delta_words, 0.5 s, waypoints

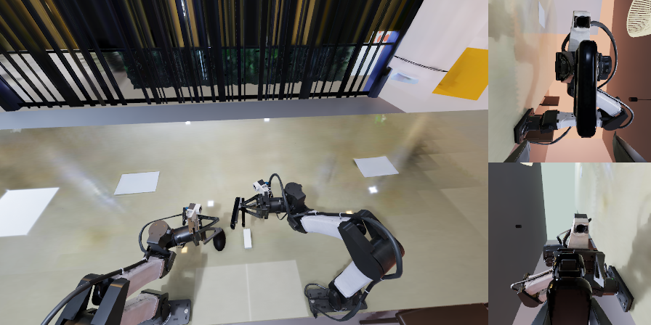R -3 637 358, -100 2 -5, 2 100 1, 29. L -102 659 296, 95 -2 30, -3 -100 5, 68. Camera 861, 0 74 68, 100 0 0

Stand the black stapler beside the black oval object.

R down 20 away 1 tipnear 2 cw 1 tipright 1 close 11 L right 0 tipaway 0 close 1
